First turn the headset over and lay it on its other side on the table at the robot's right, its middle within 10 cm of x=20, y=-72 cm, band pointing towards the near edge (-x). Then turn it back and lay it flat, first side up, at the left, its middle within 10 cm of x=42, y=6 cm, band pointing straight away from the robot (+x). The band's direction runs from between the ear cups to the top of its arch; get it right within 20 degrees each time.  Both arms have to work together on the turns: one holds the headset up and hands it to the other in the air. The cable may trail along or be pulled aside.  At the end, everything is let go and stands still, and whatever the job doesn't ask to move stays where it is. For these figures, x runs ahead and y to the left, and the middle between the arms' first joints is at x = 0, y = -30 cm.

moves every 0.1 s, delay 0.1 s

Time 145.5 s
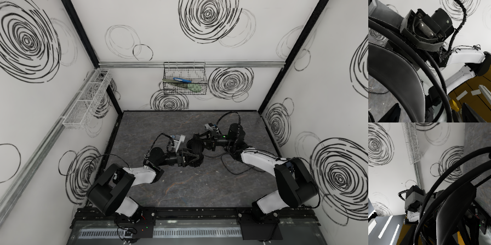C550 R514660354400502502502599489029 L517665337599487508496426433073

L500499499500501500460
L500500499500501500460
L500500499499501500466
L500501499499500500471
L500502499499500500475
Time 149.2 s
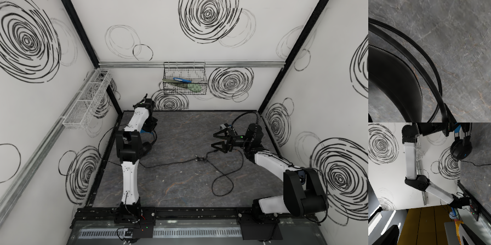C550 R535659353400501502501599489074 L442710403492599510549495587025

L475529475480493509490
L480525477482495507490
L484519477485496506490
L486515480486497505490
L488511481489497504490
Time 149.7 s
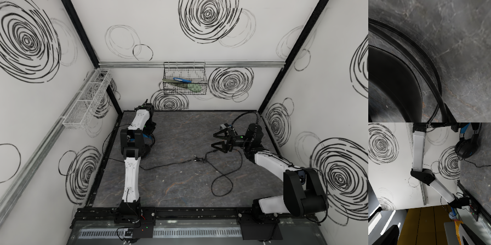C550 R535659353400501502501599489074 L438720404487599502545504589025

L489512485490497503490
L490510483490497503490
L490510482490497503490
L490510482490498503490
L490509482490498503490
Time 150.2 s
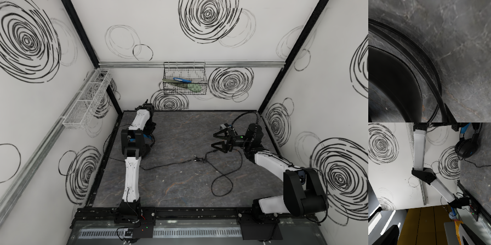C550 R535659353400501502501599489074 L438720404487599501544505590025

L490509482491498503490
L490509482491498503490
L491508482491498502490
L493508483491499502490
L496506485493499501490
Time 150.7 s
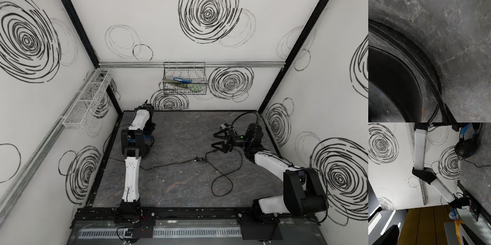C550 R535659353400501502501599489074 L436722403485599498543508590025

L499502488495500501490
L501499492497500500490
L501499493
L502498495
L501498495
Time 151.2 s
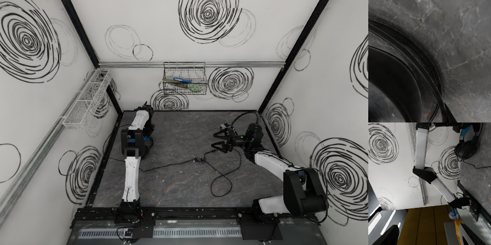C550 R535659353400501502501599489074 L435723402484599495542511590025

L501498495
L501498495
L501498495
L501498495
L502498496
L502498496
L502498497
L502498499
L502498500
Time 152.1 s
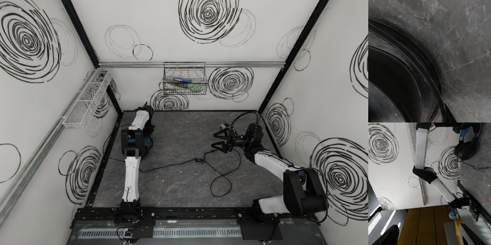C550 R535659353400501502501599489074 L435723400484598494542513590025

L502498500
L502498500
L502498501
L502498502
L502498502
L502497502501500499530
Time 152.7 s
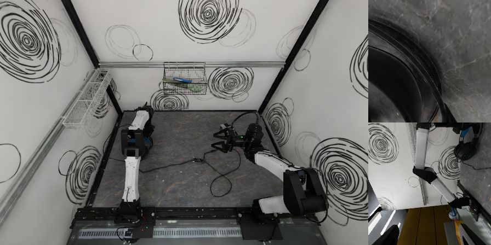C550 R535659353400501502501599489074 L435723400484598493542513590025

L502496502501500499530
L502490504503500501535
L501484512509500503511
L500474516513500505515
L498465519517500508510
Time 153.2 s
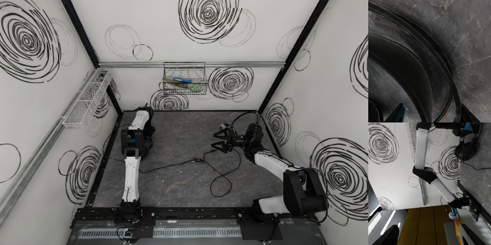C550 R535659353400501502501599489074 L435722395484598487542519589068

L497456524520500510506
L496452526522500511500
L495447523522500511500
L494443519521499511500
L493445515520499511500
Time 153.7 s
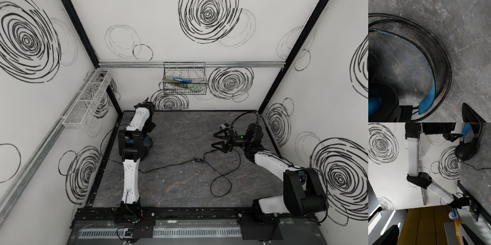C550 R535659353400501502501599489074 L436705396475597501543510590074

L493448511520499511500
L493459509518499510500
L494467511517498510500
L495478518516498508500
L495486521514498506500
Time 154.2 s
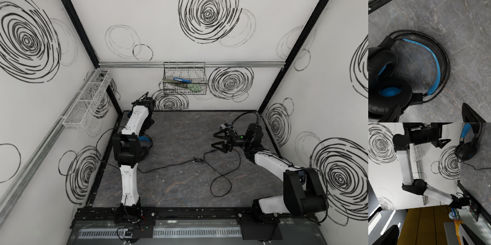C550 R535659353400501502501599489074 L435691391466594510543506590074

L495491523513498504500
L496490524513498503500
L496490524513499503500
L497490523513499503500
L497490521512499502500
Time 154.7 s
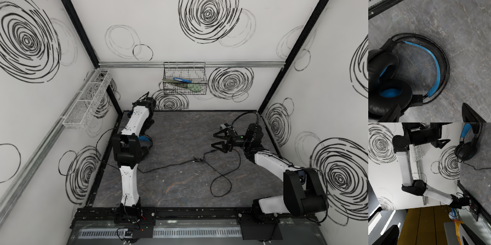C550 R535659353400501502501599489074 L435691393464592512543505590074

L498491517509499501500
L499494513507499500500
L501496509504500500500
L501497507503500499500
L501497504
